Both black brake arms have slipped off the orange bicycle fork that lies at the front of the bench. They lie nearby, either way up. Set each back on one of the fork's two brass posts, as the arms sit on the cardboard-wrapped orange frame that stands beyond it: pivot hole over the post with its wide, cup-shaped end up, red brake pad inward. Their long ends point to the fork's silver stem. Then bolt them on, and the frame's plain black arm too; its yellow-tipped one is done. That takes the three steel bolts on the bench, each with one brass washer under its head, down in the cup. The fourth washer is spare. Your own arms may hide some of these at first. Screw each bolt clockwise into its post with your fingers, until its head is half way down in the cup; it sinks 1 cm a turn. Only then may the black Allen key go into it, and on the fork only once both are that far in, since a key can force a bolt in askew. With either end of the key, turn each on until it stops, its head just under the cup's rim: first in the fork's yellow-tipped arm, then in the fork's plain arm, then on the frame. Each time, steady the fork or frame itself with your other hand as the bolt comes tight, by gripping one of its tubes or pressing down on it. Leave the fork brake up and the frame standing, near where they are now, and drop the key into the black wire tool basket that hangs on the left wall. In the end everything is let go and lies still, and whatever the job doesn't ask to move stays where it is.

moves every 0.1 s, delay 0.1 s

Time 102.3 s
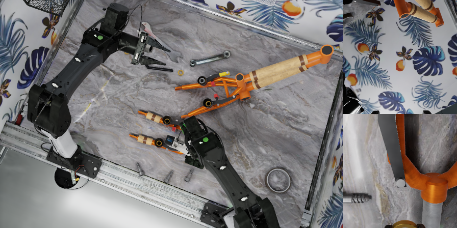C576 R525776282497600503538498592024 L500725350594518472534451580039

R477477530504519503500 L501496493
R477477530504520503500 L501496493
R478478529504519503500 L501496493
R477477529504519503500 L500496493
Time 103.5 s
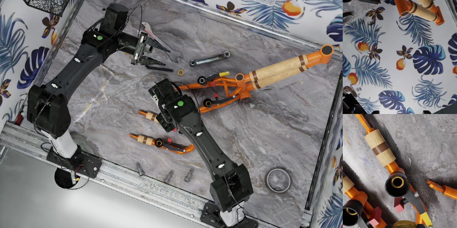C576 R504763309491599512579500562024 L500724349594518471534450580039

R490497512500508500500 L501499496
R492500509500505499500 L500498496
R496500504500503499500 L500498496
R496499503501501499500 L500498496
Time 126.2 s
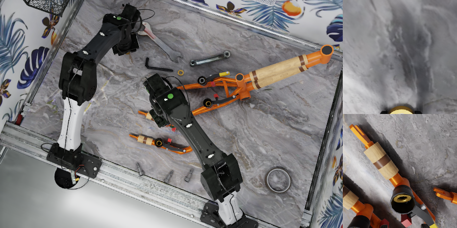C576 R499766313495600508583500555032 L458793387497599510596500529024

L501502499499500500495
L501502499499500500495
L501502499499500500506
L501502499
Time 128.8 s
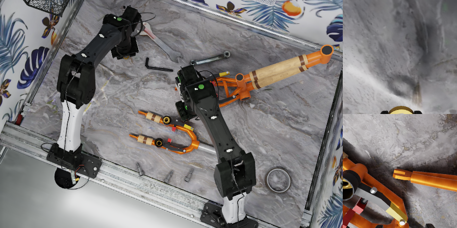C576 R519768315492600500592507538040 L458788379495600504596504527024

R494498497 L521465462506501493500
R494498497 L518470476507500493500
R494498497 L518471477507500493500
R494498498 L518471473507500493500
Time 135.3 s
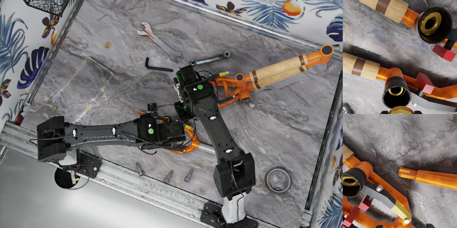C576 R518767315491600499591509540040 L493770292508599511599491512024

L501509496500500504500
L499510497500500504500
L499509498500500504500
L500506499
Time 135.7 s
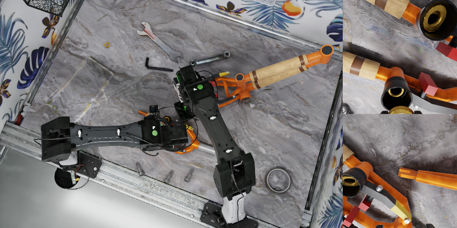C576 R518767315491600499591509540040 L493772291504599511599494512024

L499507499500500503500
L499507499500500503500
L499508499500500504500
L498510499500500504500
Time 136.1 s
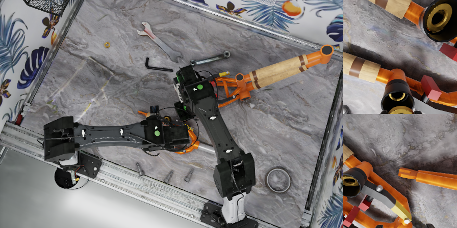C576 R518767315491600499591509540040 L493774291502599510599497512024

L498507499500500503500
L498504499
L499502499
L499502499
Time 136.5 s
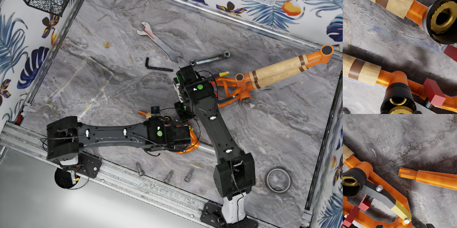C576 R518767315491600499591509540040 L493776291500599510599499512024

L499502499
L499502499
L499502499
L499502499
L499502499
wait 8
L499497501500500499500
L499494501
L500490501501500497500
L500486502501500495500
L500489502501500496500
L500491501500500497500
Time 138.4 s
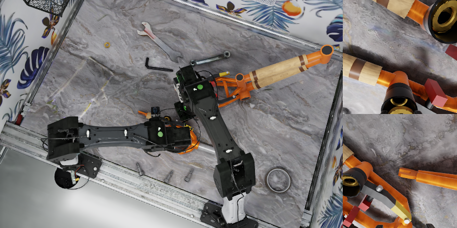C576 R518767315491600499591509540040 L493776291500599511599499512024

L499496501500500499500
L499500501
L499502501500500501500
L498505501
L498505501
L498504501
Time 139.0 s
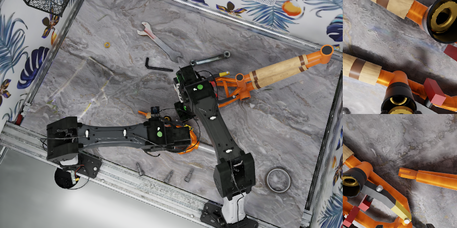C576 R518767315491600499591509540040 L493776291500599511599499512024

L499503501
L499503501
L499502501
L499502501
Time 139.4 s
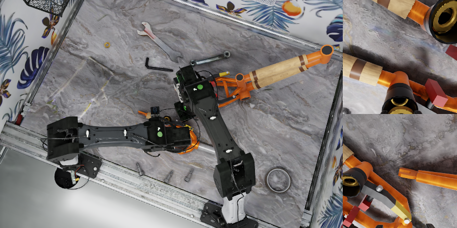C576 R518767315491600499591509540040 L493776291499599511599500512024

L499502501
hold
hold
hold
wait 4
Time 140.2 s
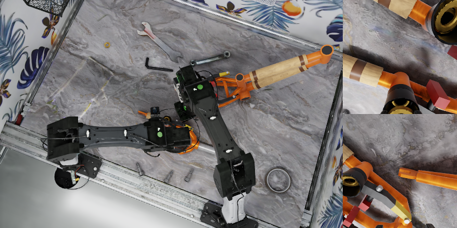C576 R518767315491600499591509540040 L493777291499599511599500512024

R500497510503498501500 L500499500500500501514
R500494521506496502500 L500499500500500501507
R500492534509493503500 L500497500
R502495541510491503500 L501495500500500499500
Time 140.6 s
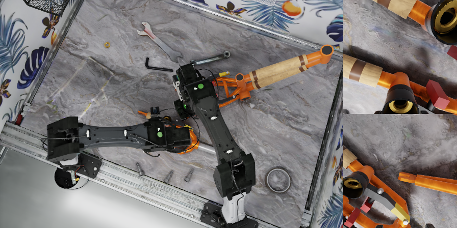C576 R517765318489599504590508542040 L493777291499599511599500512033

R503498544510490503500 L501493500
R502504544510489503500 L501487500500500496500
R500508545510489504500 L502482500500500494500
R499511544510489504500 L502477500501500493500
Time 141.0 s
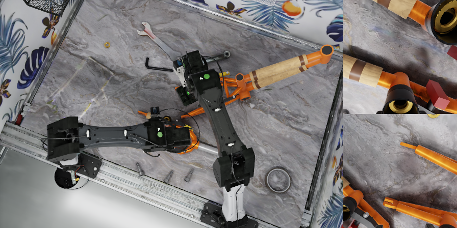C576 R518762332485598515586506550040 L493777291500599511599499512031

R498518544510489504500 L502474500501500491500
R498522544511489504500 L502473500501500491500
R498524544512489504500 L502473501501500491500
R497518533509492503500 L501479500501500493500
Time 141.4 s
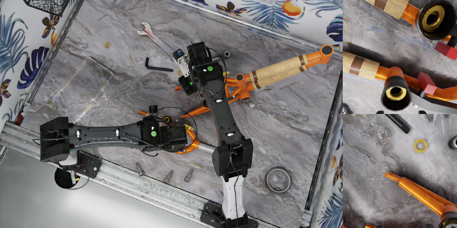C576 R519765343480596522582504557040 L493772291506599512599493512031

R496518531508493503500 L501485500500500496500
R494517528508494503500 L501489500
R494519528507494503500 L500491500
R495520523506495503500 L501491499
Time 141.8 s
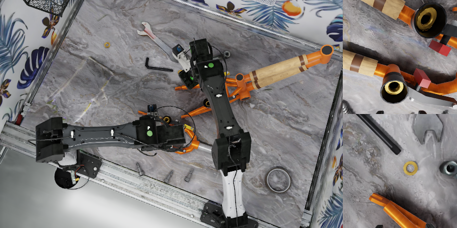C576 R518771353476593528577501563040 L493769291509599512599489512031

R496519519504497502500 L502491499
R495517514503498502500 L502491499
R495516511 L501491500
R495516509 L501491500
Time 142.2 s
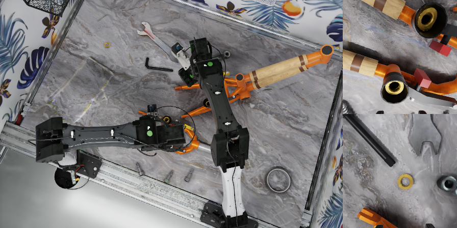C576 R518775357474592531576500565040 L493769291509599512599490512031

R495516508 L502491499
R495516508 L502491499
R495517507 L502491499
R495515506 L501491500
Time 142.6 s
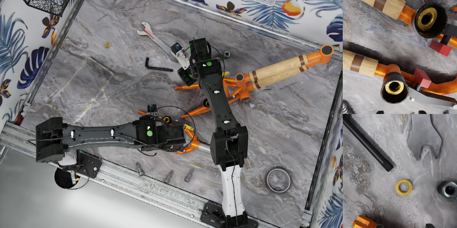C576 R517778359474591531576499565040 L493769291509599512599490512031

R496512505 L501491500
R497509505 L502491500
R498508504 L502491499
R498508504 L502491499500500497500
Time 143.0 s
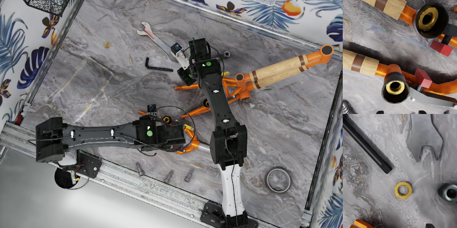C576 R517779359474591531576499565040 L493769291509599512599490512031

R498508504 L502491499500500497500
R497508503 L502491500500500497500
R497509503 L502491500500500497500
R498509503 L502491500500500497500
R498509503 L502491500500500497500
R498509503 L503491500500500497500
R498509503 L502492500
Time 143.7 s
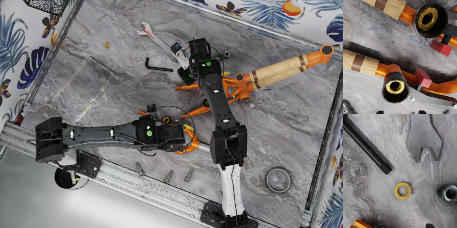C576 R517779360474591532576499565040 L493769291509599512599490512031

R498509503 L502494499
R498508502 L502496499
R498504501 L502496500
R498501501 L502496500
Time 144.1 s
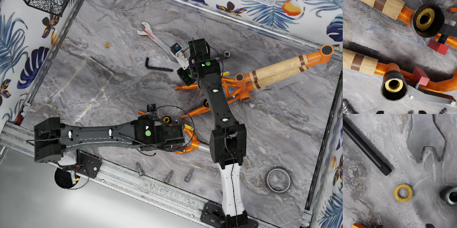C576 R517781360473591531576500566040 L493768291510599512599488512031

L502496500
L502496499
L502496500
L502496500
L502496500
L502496499
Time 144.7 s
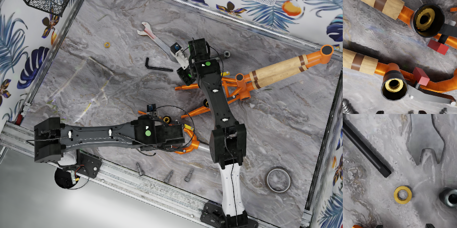C576 R517781361473591532575500566040 L493768291510599512599488512031

R500502499 L502496499
R500502499 L502497500
R501502499 L501497500
R500502499 L501497500
R500502499 L501497500
R501502499 L501497500
R501502499 L501497500
R501502499 L501498499
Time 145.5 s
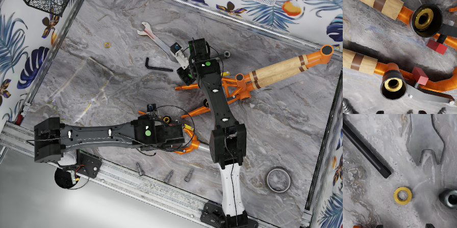C576 R516781361473591532575500566040 L493767291510599512599488512031

R500502499
R500502499
R501502499
R501502499
R499507501
R497511503
R495519505
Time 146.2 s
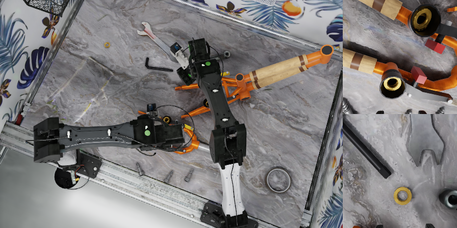C576 R516781361473591532575500566040 L493767291511599512599487512031

R494522507
R493518508
R492513508
R492509507
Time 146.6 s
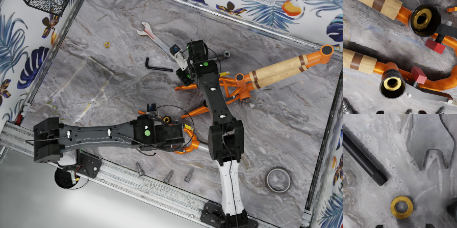C576 R516789362473591530575501566040 L493767291511599512599487512031

R492507506
R492505506
R493502504
R493502504
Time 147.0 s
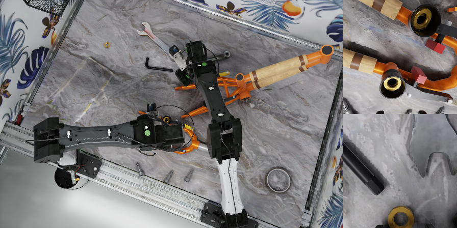C576 R515792363473591530575501566040 L493767291511599512599487512031

R493503505
R492504505
R493503504
R494503501
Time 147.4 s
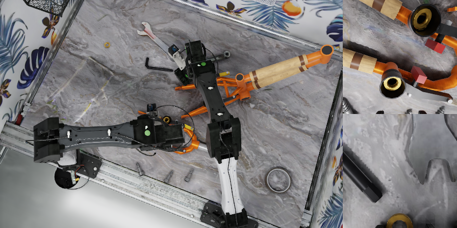C576 R514793365472591531575500566040 L493767291511599512599487512031

R495503500
R496503499
R495503499
R496503499
R496503499
R496503499
R496503499
R496503499
R496503499
R496503499
R496503499
R497503499499499499495
R497503498499499499495
R497503498499499499492
